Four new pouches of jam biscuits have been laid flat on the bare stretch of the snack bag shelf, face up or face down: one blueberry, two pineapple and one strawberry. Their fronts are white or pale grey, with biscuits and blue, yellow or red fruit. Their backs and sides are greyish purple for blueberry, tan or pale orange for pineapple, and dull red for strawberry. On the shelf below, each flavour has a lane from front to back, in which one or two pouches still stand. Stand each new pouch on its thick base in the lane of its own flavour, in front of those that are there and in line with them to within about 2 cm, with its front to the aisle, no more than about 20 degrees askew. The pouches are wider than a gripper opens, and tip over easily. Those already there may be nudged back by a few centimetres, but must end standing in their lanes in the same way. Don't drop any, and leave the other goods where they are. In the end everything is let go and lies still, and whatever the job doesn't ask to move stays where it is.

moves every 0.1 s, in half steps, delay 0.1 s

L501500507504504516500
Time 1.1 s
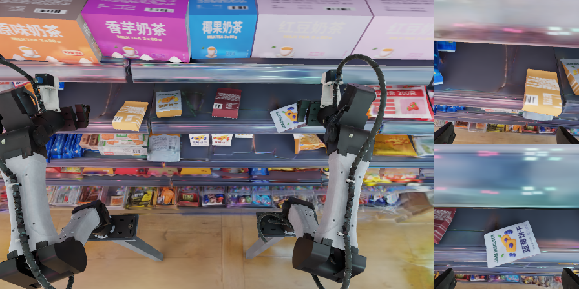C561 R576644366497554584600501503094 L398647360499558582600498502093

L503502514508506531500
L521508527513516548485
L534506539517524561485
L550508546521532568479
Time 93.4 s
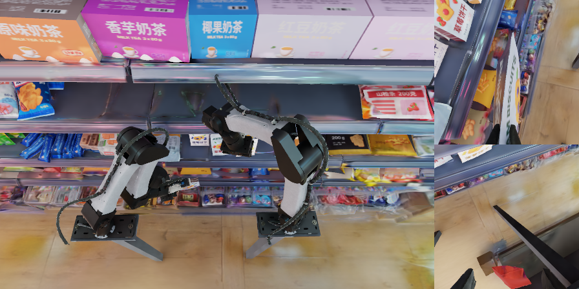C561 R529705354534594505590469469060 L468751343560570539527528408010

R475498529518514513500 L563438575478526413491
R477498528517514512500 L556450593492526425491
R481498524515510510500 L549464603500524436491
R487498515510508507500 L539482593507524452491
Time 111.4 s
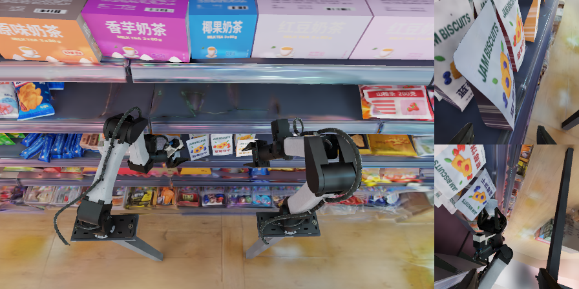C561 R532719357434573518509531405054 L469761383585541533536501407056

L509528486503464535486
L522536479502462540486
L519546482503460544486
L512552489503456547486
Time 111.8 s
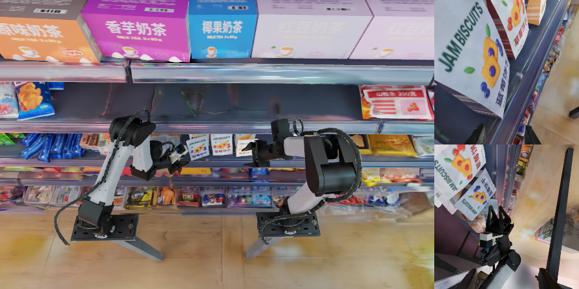C561 R532719357434573518509531405054 L472764377573554541544508411035

L514552509508460540486
L519552520509466533486
L505548537508476526487
L489550538504484518490
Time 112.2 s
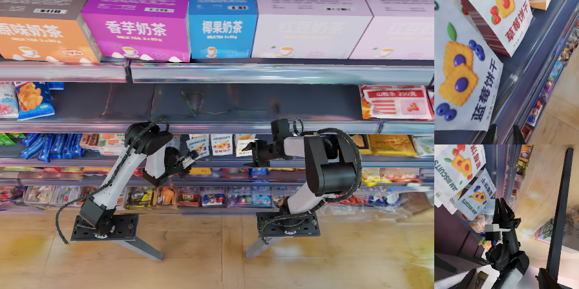C561 R532719357434573518509531405054 L480767377560561552550522416013

L463558530495486518493
L451562524491490517495
L455542532493492513500
L464526537497492508500
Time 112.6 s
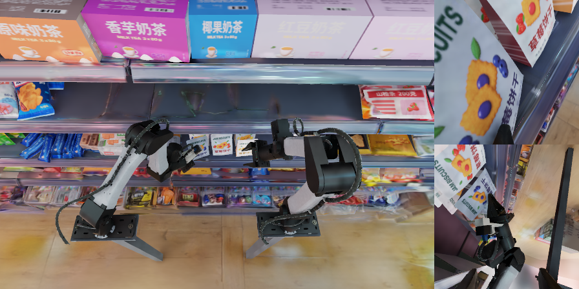C561 R532719357434573518509531405054 L480767385556561557554526420000

L475514532500492506500
L484506527504490502500
L488506487501492501500
L488506456497490503500
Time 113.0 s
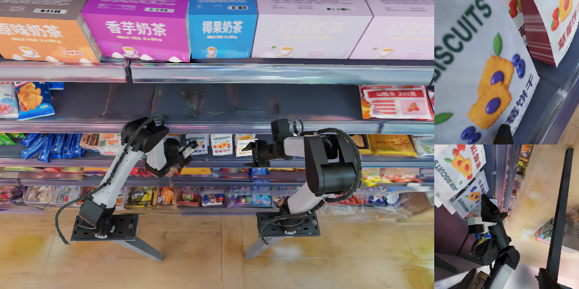C561 R532719357434573518509531405054 L476767390554560559556527422000

L489492428497490503516
L495474419499490501516
L503450422503494500540
L504438429506494500536
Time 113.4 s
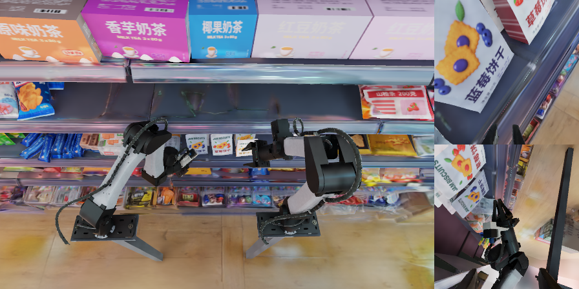C561 R532719357434573518509531405054 L474767376552565556555525420022

L504448455507494499531
L506462478507494499514
L501482499506492497505
L494494506504490499500
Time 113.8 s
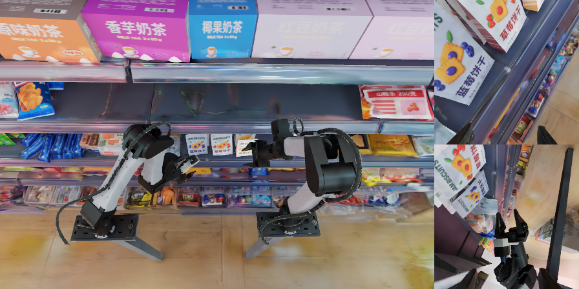C561 R532719357434573518509531405054 L477759367554564555552526419060

L493500507503490500500
L493502507501492501500
L491504505501492501500
L491504505501492501500
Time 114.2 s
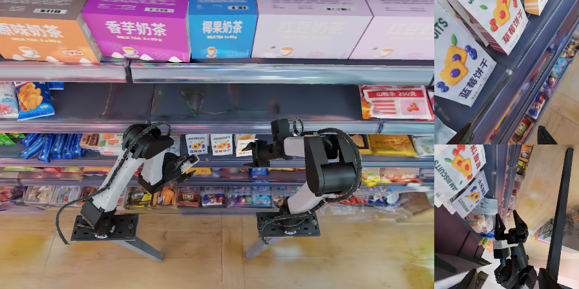C561 R532719357434573518509531405054 L477758367554563556553526420060

L493502504501494501500
L494504503
L496504498
L497506497
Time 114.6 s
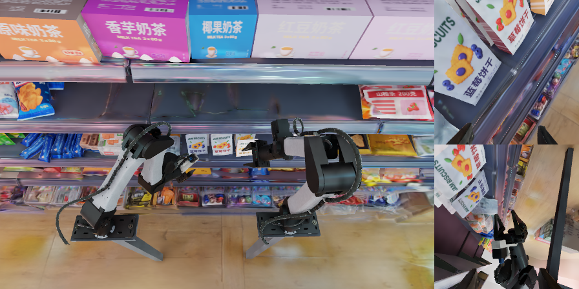C561 R532719357434573518509531405054 L476758368552562558556527421060

L497506497
L499506496
L499506496
L499506496
L499506496
L499506496
L499506496
L499506496
L499506496
L500504497
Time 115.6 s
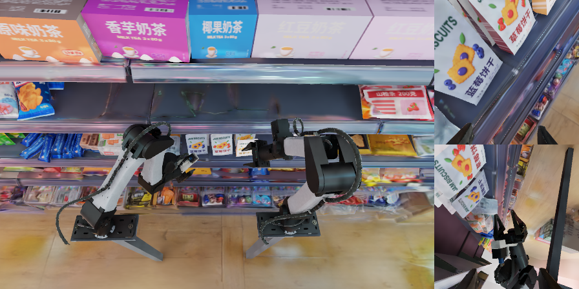C561 R532719357434573518509532406054 L476758368552562559556527422060

hold
hold
hold
hold
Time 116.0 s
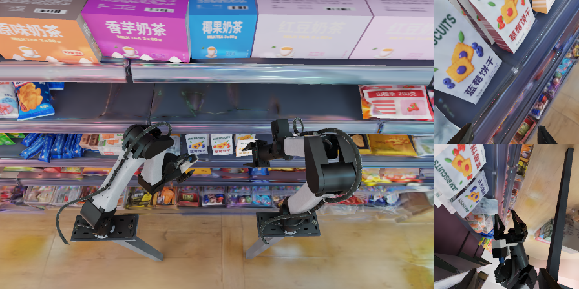C561 R532719357434573518509532406054 L476758368552563559556527422060

hold
hold
hold
hold
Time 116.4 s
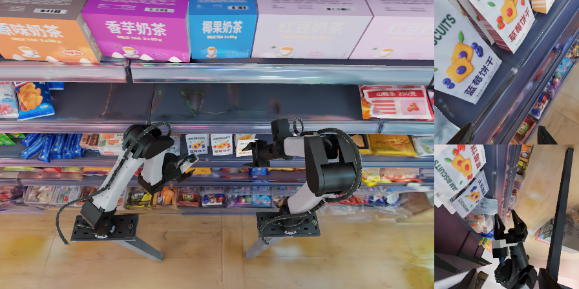C561 R532719357434573518509532406054 L476758368552563558556527422060

done
